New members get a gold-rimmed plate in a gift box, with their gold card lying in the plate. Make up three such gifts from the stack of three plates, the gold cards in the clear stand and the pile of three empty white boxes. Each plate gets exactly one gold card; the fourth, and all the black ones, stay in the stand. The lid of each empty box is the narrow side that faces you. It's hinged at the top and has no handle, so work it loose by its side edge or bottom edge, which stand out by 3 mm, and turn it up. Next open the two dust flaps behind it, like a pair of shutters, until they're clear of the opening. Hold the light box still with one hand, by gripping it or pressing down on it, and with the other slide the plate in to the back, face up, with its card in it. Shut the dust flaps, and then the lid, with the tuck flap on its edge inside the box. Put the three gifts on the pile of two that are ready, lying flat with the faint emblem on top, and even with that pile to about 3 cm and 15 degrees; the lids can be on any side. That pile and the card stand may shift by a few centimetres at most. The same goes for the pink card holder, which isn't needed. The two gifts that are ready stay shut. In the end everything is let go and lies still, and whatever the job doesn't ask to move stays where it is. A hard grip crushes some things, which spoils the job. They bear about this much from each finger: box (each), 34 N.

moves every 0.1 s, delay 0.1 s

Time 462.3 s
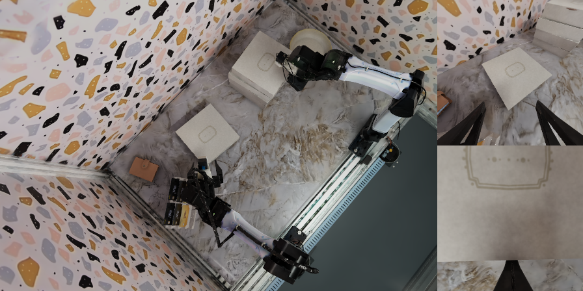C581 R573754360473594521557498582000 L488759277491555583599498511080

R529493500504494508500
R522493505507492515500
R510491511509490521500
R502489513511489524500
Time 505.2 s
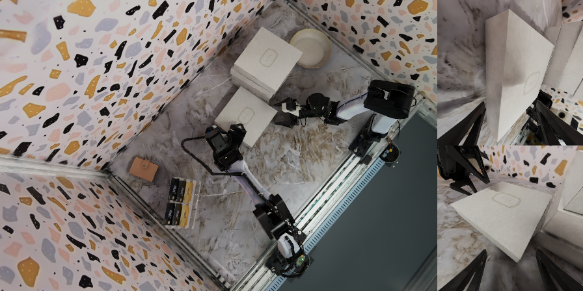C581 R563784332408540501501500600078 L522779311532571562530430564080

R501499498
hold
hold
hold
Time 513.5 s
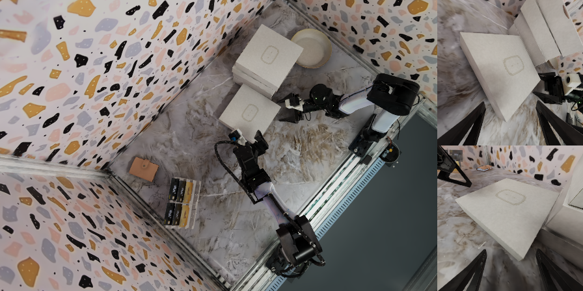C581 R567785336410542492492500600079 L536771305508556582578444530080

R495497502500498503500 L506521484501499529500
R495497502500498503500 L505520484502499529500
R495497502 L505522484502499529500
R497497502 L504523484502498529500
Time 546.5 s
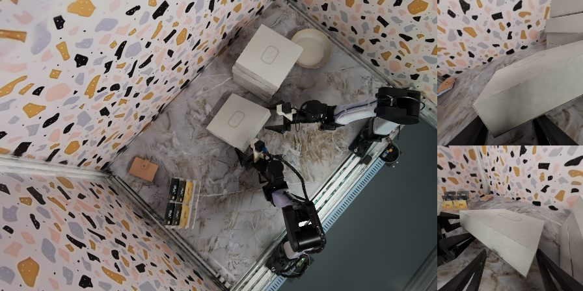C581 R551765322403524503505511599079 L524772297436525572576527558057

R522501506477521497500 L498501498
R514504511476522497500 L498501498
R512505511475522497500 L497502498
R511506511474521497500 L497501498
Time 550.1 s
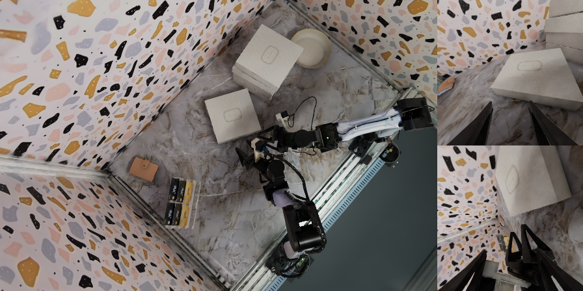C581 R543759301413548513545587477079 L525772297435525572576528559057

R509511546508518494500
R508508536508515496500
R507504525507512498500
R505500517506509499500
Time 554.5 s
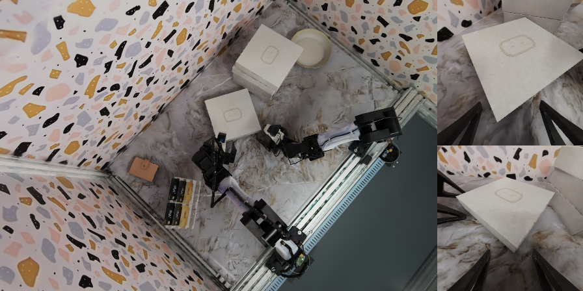C581 R547785314425543550555499583066 L506785303520559578597498476091

R491497496499497502500
R492498495498497502500
R493498495498498501500
R493498495498498501500
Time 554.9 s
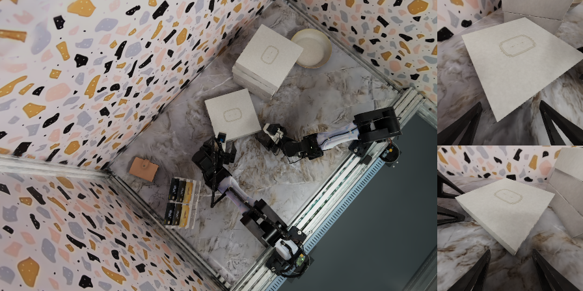C581 R546784314425543550554499584066 L506785303520559578597498476091

R494498497
R497500498
hold
hold
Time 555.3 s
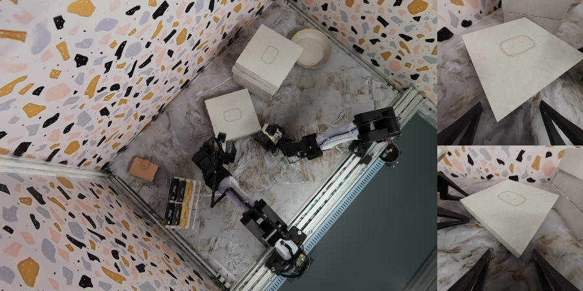C581 R545784313423543548553500585066 L506785303520559578597498476091

hold
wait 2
R496502502 L504501503
R491503504 L508501507
R489503502 L511501507
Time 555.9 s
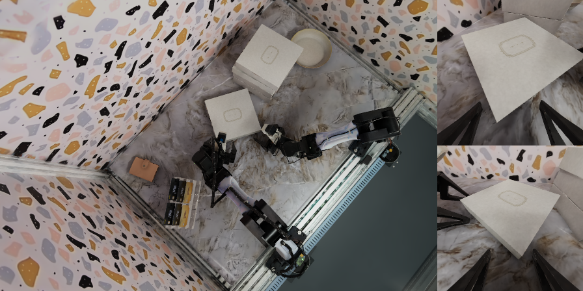C581 R543784313423543548554501584066 L507785304521559578597498475091

R490502500 L511501506
R493502495499497499500 L508500503501499499500
R493503492498495499500 L511499502502501496500
R493503491497493499500 L514497503502503495500
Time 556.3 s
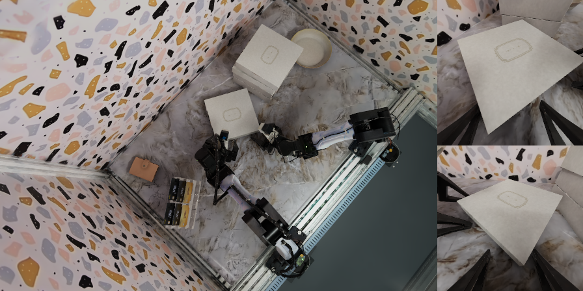C581 R541785314424543549554500584066 L508785306520558579597500476091

R493503490496492499500 L516496503503504494500
R493502489496493500500 L516497503503504495500
R494501489497494500500 L516497503502504495500
R494499488497494501500 L516496502502504495500
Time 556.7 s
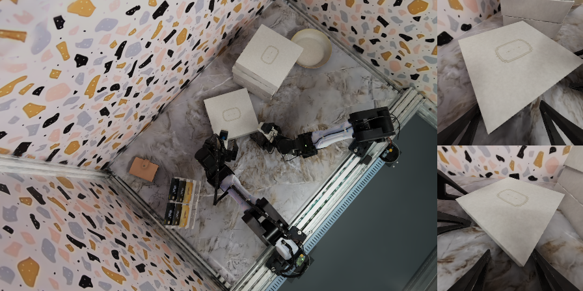C581 R541785315424544547553501585066 L507784306519558579597499477092

R494498488497494501500 L516495502502505495500
R495496488497493501500 L517492501502504495500
R496494489497493501500 L518490501502503495500
R498494490497490501500 L521489499503501495500
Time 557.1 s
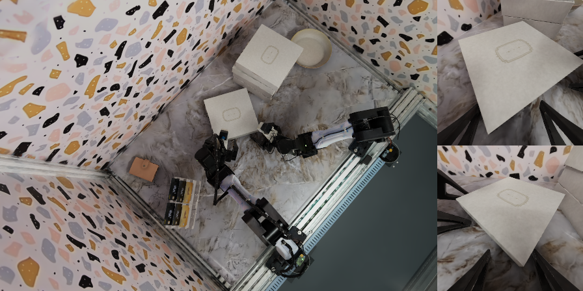C581 R541786315424545547553500585066 L507784306519558579597499477092

R499492491497488502500 L523489497503499496500
R502492491497486502500 L527489494503496496500
R503487492498485504500 L529489494502494496500
R503482493498483506500 L530489495503492496500
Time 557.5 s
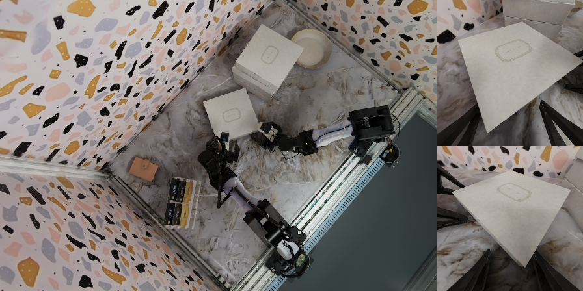C581 R543789315422549540546499589066 L510785304515556581599498483092

R503480493498482507500 L529488496503491497500
R502478492498480508500 L529488496504489497500
R501477491498479509500 L528488496504487498500
R501477490498477509500 L528488496505486498500
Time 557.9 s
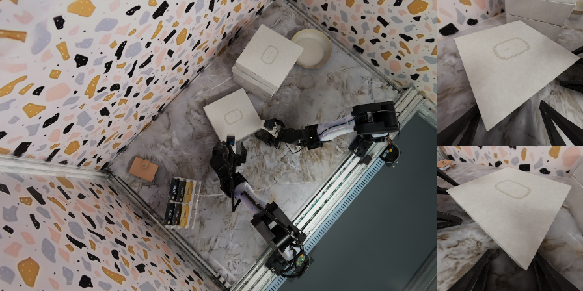C581 R546789318419550530534500594066 L516786301506556582600497495092

R501476489498476509500 L527487496506485499500
R501475487498475509500 L527486497506484499500
R501475485499474509500 L526486497507484500500
R501475484499474510500 L523484498507483500500
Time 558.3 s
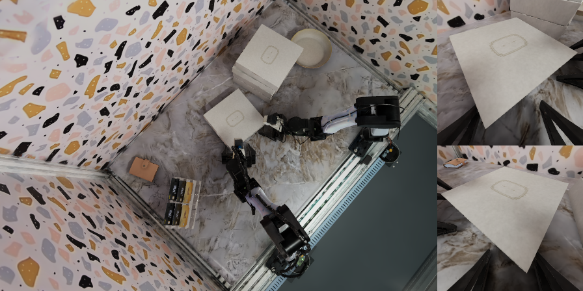C581 R549789322415550517520502598066 L524787298493557582599497511092

R501475482499473510500 L522483498508482501500
R502475481498473510500 L521482498508482501500
R502475480498473510500 L519481498509483501500
R502474479499473510500 L517481499510483501500
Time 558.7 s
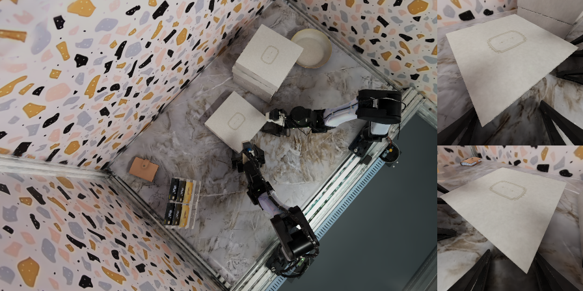C581 R551789324413550502504504600066 L531788295479557579596498527092

R502475478499474510500 L514480500510484502500
R501475477499478510500 L509478502510488502500
R501476477499479509500 L508477502510489502500
R500477477499480508500 L507477502510490501500
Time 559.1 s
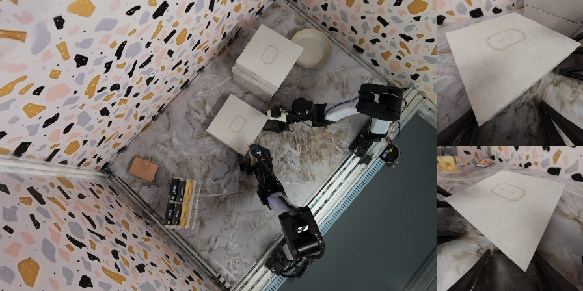C581 R552788324413548490491505599066 L534789294468556576592500539092

R500478479499482508500 L508477503510492501500
R500478480499483508500 L509477503510492501500
R499477481500483508500 L509478503510492502500
R498478481500485508500 L508477504510494502500
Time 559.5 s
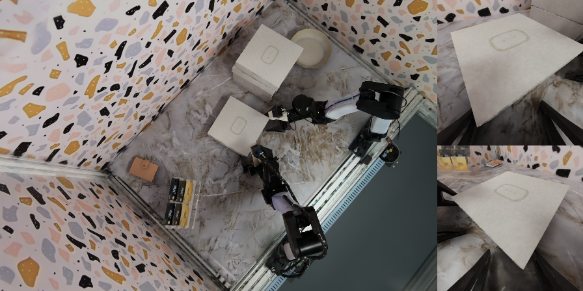C581 R553788323414547482482505598066 L536789293461556573588501547092

R497479483500486507500 L506479504510494502500
R497481483500487507500 L505480503510494502500
R497482484500489507500 L504480504510496502500
R498483484500490506500 L503481504510498502500
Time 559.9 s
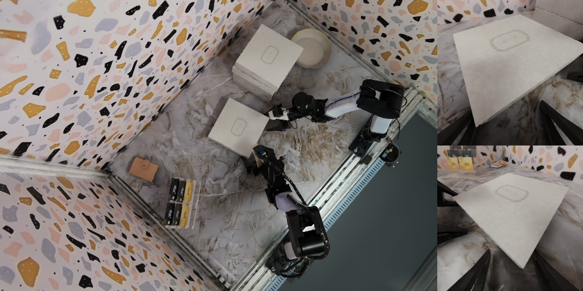C581 R553787323414546478478504597066 L538789292456554571586502552092

R498484484499491506500 L502480505509499501500
R498484484499491506500 L502481506509499501500
R498484485499492505500 L502481506509499501500
R498484485499492505500 L502481506509500501500
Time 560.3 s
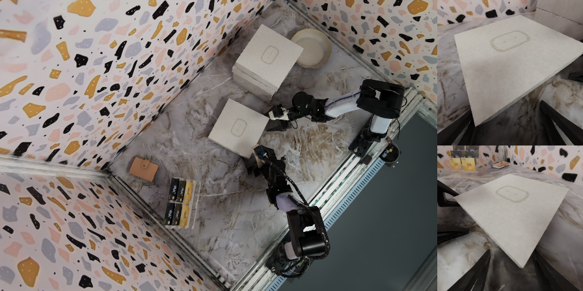C581 R553787323414545477476504597066 L537789292455554571585502553092

R498485487499493505500 L503481507509500501500
R498486488500494505500 L503481508508501501500
R498488490500495504500 L503482509507501501500
R498492491500496503500 L504484509507502500500
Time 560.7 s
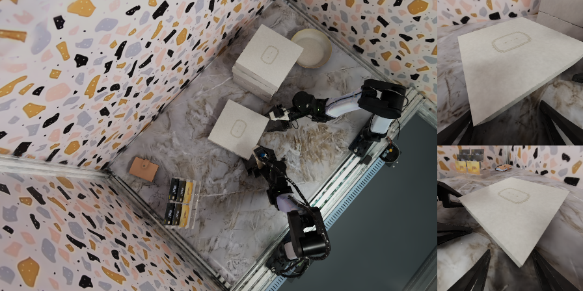C581 R552784322414543474473504596066 L537787291452552571584501555092

R499495491499496502500 L504488509505503500500
R499497492499497501500 L505492508504504500500
R500498492499497501500 L506493508503504500500
R500498492499497501500 L505493508503504500500
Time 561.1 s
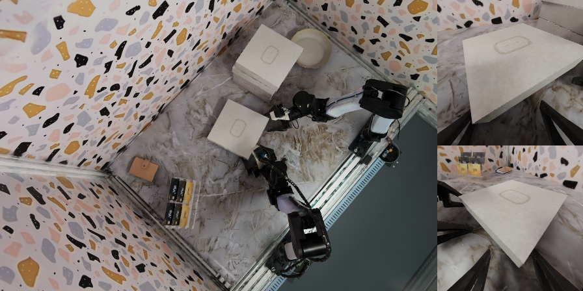C581 R552784322413543474473503596066 L536786291451550572583500556092

R500498492499497501500 L505493508503504500500
R499498492499497501500 L505493508503504500500
R500498492499497501500 L506494508503504500500
R500498492499497501500 L506494508503504500500
R500498492499497501500 L505494508503504500500
R500498492499497501500 L506494508503504499500
R500498492499497501500 L506494508503504499500
R500498492499497501500 L506494508503504499500
R499498493 L505491509505504500500
R499498494500498501500 L504488511506503500500
R499499496500499501500 L504483512508503501500
R498499497501500501500 L504480514510503501500
R498499499 L504477516513503500500
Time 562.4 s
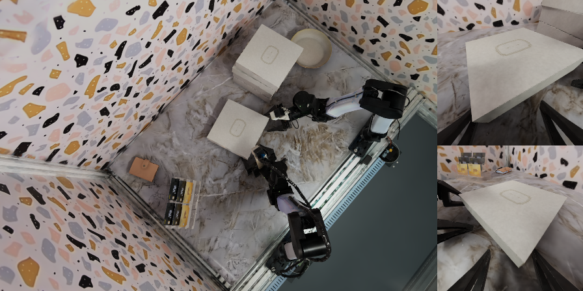C581 R552784322413542475473503596066 L536784292450547572582500557092

R498500501502502501500 L504475517515502498500
R498501502502503500500 L505473518517502495500
R498501503502503500500 L506472518519501493500
R498502503502503500500 L506472517521500490500
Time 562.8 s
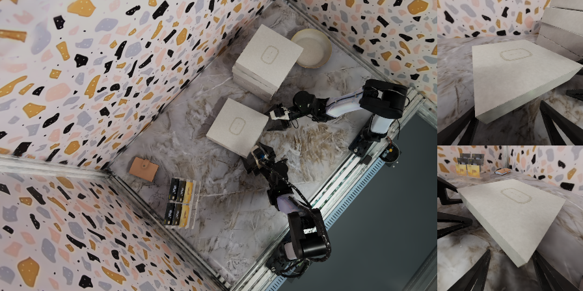C581 R552783323412542476475501597066 L534780293447540575580492560092

R498502504503504500500 L506472516523499487500
R498502503503504500500 L506473515524498484500
R498502503502503499500 L505474514525498482500
R499502502502503499500 L505477512524497480500
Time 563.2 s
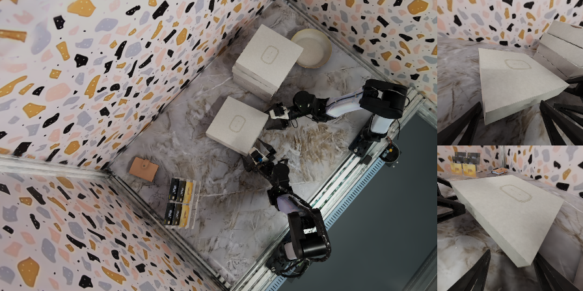C581 R551783324412542480478500597066 L533773295445530578573473562092

R499502501 L505480511524497480500
R499502499 L505483510523497479500
R499502499 L506486509522498478500
R499502498 L505490508520498477500
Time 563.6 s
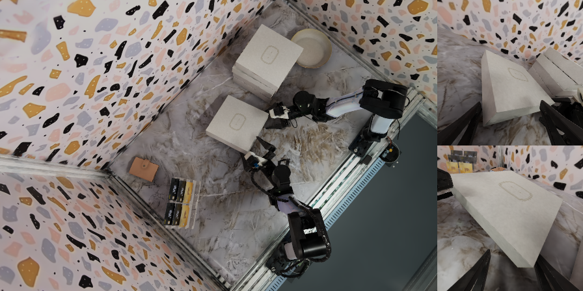C581 R551783325411543482479499598066 L532768296442522578562449560092

R499501497 L505493507519498477500
R500501497 L505494507519498477500
R499501496 L504495506519498477500
R499501496 L504496506519498477500
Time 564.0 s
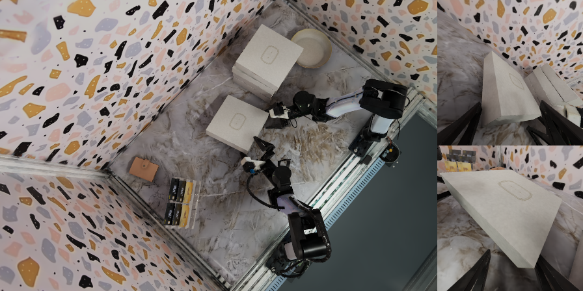C581 R551783326411543482480499598066 L530765295438518576547430554092

R500501496 L503497505519497477500
R500501496 L503498505519497477500
R500501496 L503499505519497477500
R500501496 L505501506515500482500
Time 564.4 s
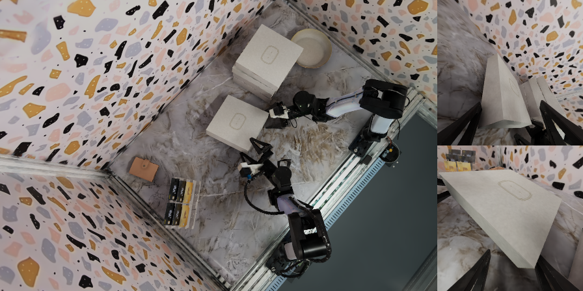C581 R551783326411543483480498598066 L528763294434515573529415544092

R500501495 L507502508510503487500
R500501495 L508503509506504491500
R500501494 L509504509504505493500
R500501493 L509505509503505493500
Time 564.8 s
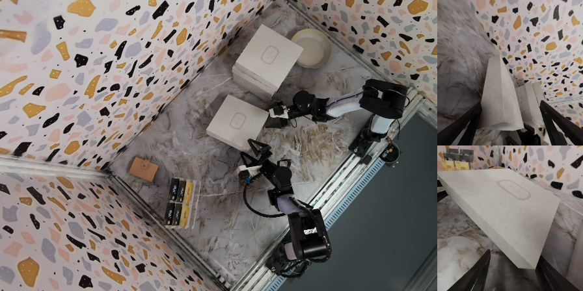C581 R551784326411543484481498598066 L527763294433514573523411539092

R500501493 L509505509502506494500
R500501493 L509505509502506494500
R500501493 L509505509502506495500
R500501493 L509505509502506494500
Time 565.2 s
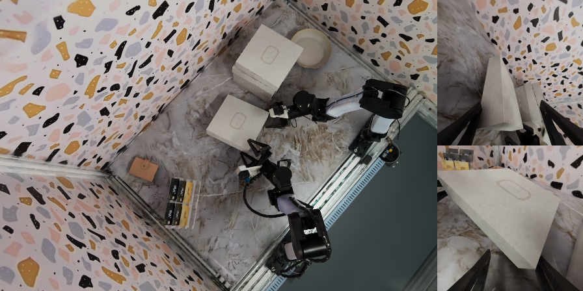C581 R551784326411543484482498598066 L527762294433514573523410538092

R500501493 L509505509502506495500
R500501493 L509506509501506495500
R500501493 L509506509501506495500
R500501493 L509506509501506495500
R500501493 L509506509501506495500
R500499493 L509506509501506495500
R499498493500498501500 L509506509501506495500
R499497494 L509506509501506495500
R499496494500498503500 L509506509501506495500
R498495494500498503500 L509506509501506495500
R498493495501498504500 L509506509501506495500
R498492495501498505500 L509507509501506495500
R497491495501498507500 L509507509501506494500
R497491495503499507500 L509507509500506494500
R497493494504500507500 L509508509500506495500
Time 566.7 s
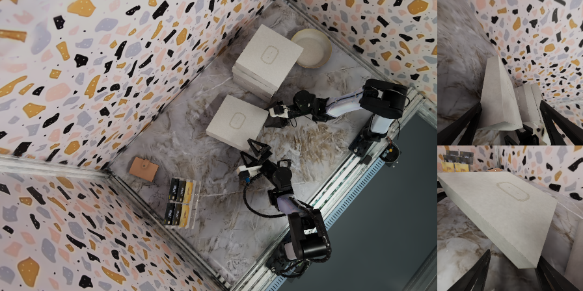C581 R550782327410540485482496598066 L527762294433513573522410537092

R499496493504501506500 L509508509500506495500
R499498492505502506500 L509508509500506495500
R499500492505503506500 L509509509499506495500
R499501491505503505500 L509509509499506495500
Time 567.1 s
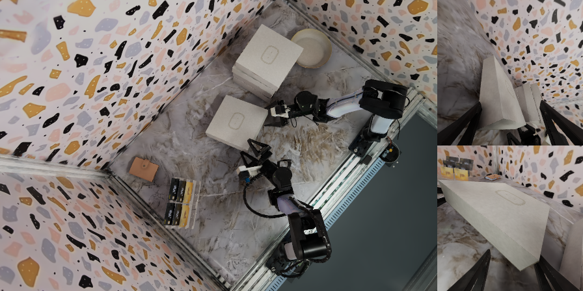C581 R549779328407535489485491599066 L527762294433513573522410537092

R500502491505503505500 L509509509499506495500
R500505491504503504500 L510509509499506495500
R501507491504503503500 L510509509499506495500
R502510491504504503500 L510509509499507495500
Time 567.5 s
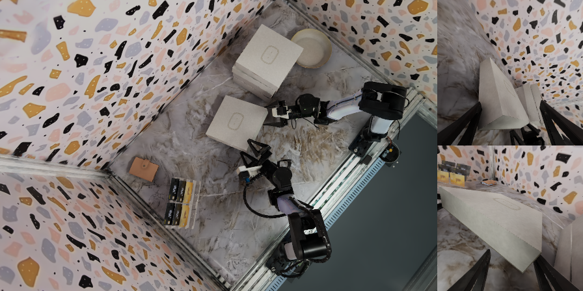C581 R548776328404529495491485598066 L527762294432513572522410537092

R503512490503504502500 L510509510499507495500
R503513491503504502500 L510509510499507495500
R502511491503503502500 L510509510499507495500
R502510491503503502500 L510509510499507495500
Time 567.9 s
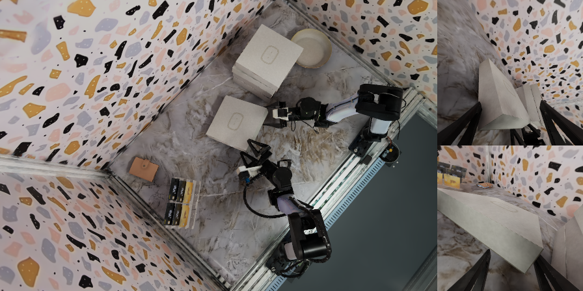C581 R548775328403525501497481598066 L527762294432513572522410537092

R502510491502504502500 L510509510499507495500
R502510491502504502500 L510509510499507495500
R502511491502504501500 L510509510499507495500
R502512491502504501500 L510509510499507495500
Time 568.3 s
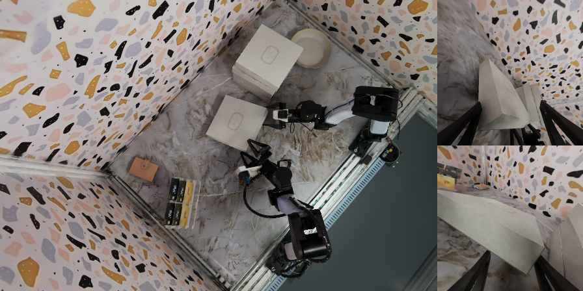C581 R547775328403521507502479598066 L527762294432513572522410537092

R503512491502504501500 L510509510499507495500
R503513491502504501500 L510509510499507495500
R503513491501504501500 L510509510499507495500
R503513491500504501500 L510509510499507495500
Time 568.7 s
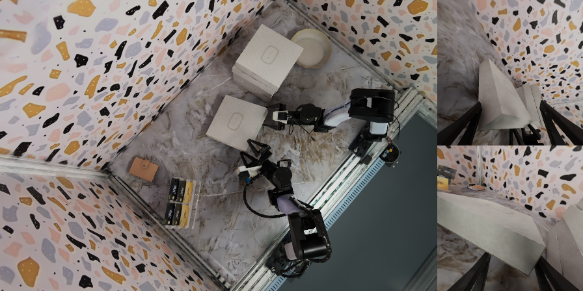C581 R546775328402518513508476597066 L527762294432513572522410537092

R503512491499504501500 L510509510499507495500
R502512491498504501500 L510509510499507495500
R502512491497504501500 L510509510499507495500
R502512491496504501500 L510509510499507495500
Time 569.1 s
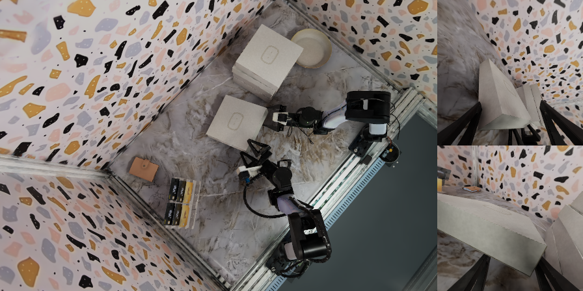C581 R546775328403515518514476596066 L527762294432513572522410537092

R501511491496504502500 L510509510499507495500
R501511491496504502500 L510509510499507495500
R500510492496504501500 L510509510499507495500
R500508492496505501500 L510509510499507495500
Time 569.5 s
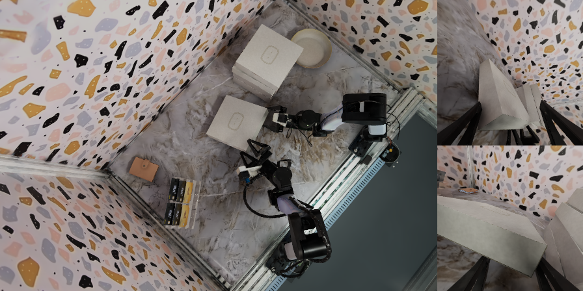C581 R546776328403513522519478596066 L527762294432513572522410537092

R499508492496505500500 L510509510499507495500
R498508492496505500500 L510509510499507495500
R498508493496503500500 L510509510499507495500
R498508493496502500500 L510509510499507495500
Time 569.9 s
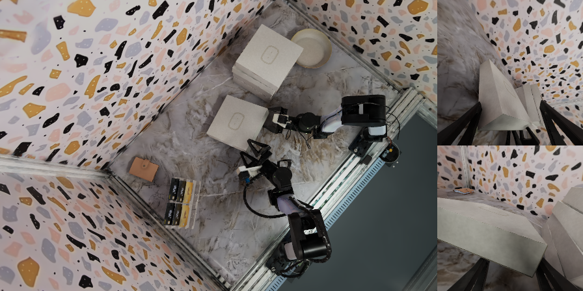C581 R547775328405513527524478595066 L527762294432513572522410536092

R498508493496501500500 L510509510499507495500
R498508493496501500500 L510509510499507495500
R498508493496500500500 L510509510499507495500
R497508493496500500500 L510509510499507495500
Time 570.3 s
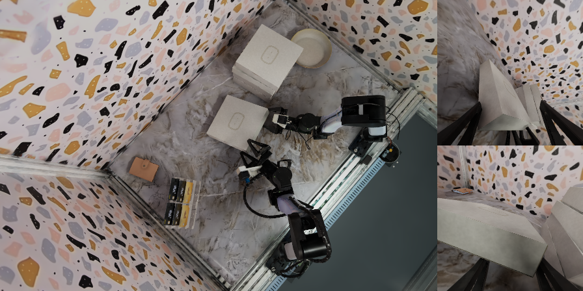C581 R547775328405513527524478595066 L527762294432513572522409536092

R498508493496500500500 L510509510499507495500
R498508493496500500500 L510509510499507495500
R498508493496500500500 L510509510499507495500
R498508493496500500500 L510509510499507495500
R498508493496500500500 L510509510499507495500
R498508493496500500500 L510509510499507495500
R498508493496500500500 L510509510499507495500
R498508493496500500500 L508507508500505495500
R498508493496500500500 L506505507501504496500
R498508493496500500500 L504503506501502496500
R498508493496500500500 L503502505502501497500
R498509493496500500500 L502502504502500497500
R499509493496500500500 L501502503502500497500
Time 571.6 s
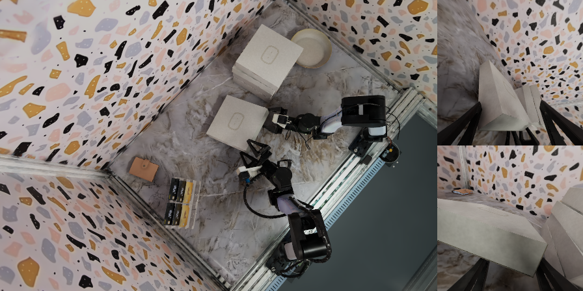C581 R546775327405512527524479595066 L527761293431512571522409536092

R499510493497500499500 L500503502502499497500
R500511494497500499500 L498504500501497497500
R500512494497500499500 L496505498500495497500
R501512494497500498500 L494507496499494497500
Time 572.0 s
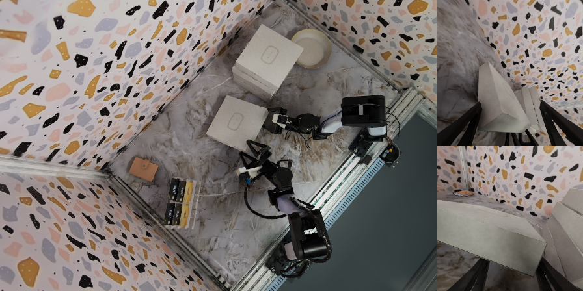C581 R546774327404511527524480595066 L526760292429510569521409535092

R501512496498501498500 L494511495502498490500
R502511498499501497500 L495515495504502482500
R502511500499501497500 L495519495506506475500
R502511501499501497500 L496524495506509471500
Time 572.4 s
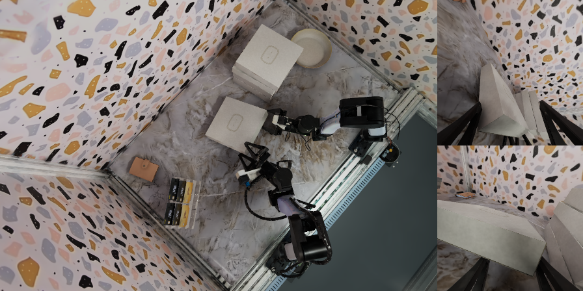C581 R545775325404510526524482595066 L524759290428512568513406530092

R502511503499502497500 L498529497505511469500
R502509504500502497500 L501535497503513468500
R502505504 L503538500502514468500
R502502504 L505539502502515468500
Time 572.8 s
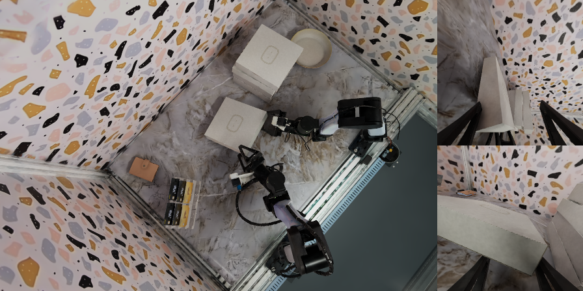C581 R545777324404512525523482596066 L521761289437519575492402519092

R501501504 L509538509501516473500
R501500504 L513536516500518477500
R501499504 L516536520499518481500
R500498502 L517532523499517484500
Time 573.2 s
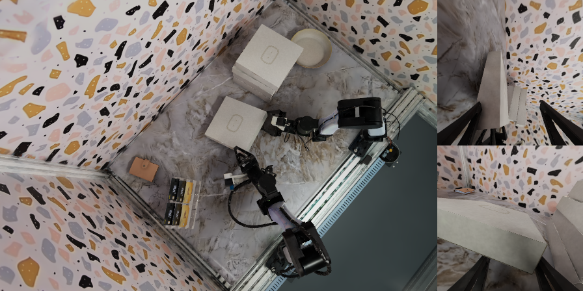C581 R546779326405515528525481595066 L519764290447523581479403514092

R499494500 L518528523499517486500
R498492496499497503500 L519526519498515487500
R498491494499496504500 L521526518498515487500
R497490492499495504500 L522525519498516487500
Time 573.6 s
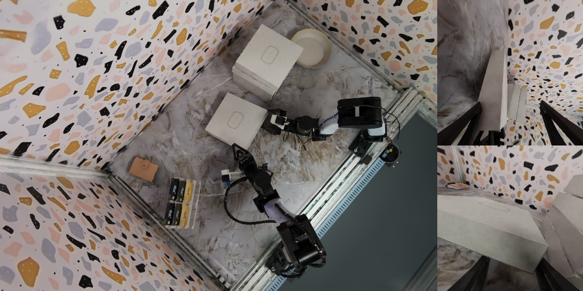C581 R547780328407517531528480594066 L519766293450523584477404512092

R497489491499495505500 L522526521499517487500
R496489490499494505500 L523526522499517487500
R496488488499493505500 L524525520499517487500
R495488486499492505500 L525524517498516488500
